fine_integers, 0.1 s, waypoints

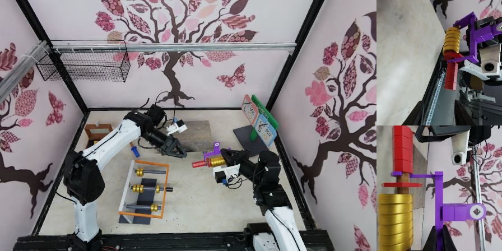R 268 -200 257, 76 60 -23, 26 3 96, 8. L 278 -37 231, -36 -80 -48, -46 -29 84, 39. Camera -124 -51 889, 64 -2 -77, -2 -100 0
26847,-19980,25705,10724,18688,15847,848,27764,-3734,23124,19348,-7338,-693,3897

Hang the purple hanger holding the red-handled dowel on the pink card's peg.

31774,-23099,26705,12047,15316,13850,0,31545,3146,23253,23624,-3821,850,3986
